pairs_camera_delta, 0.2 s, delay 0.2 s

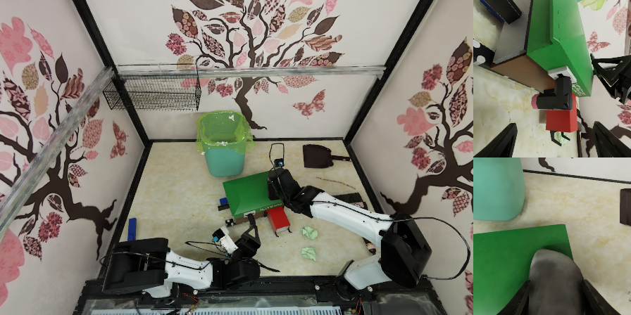R 160 106 861, -8 -15 99, 99 -14 5, 52. L 45 284 789, 34 -49 80, 44 -67 -60, 79. Camera 889, -1 -64 -76

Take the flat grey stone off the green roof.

R: position x=+53 y=-19 z=+15 rotation rx=+3.9 ry=-7.0 rz=-3.2 grip=-41 | L: position x=+0 y=+0 z=+0 grip=+1
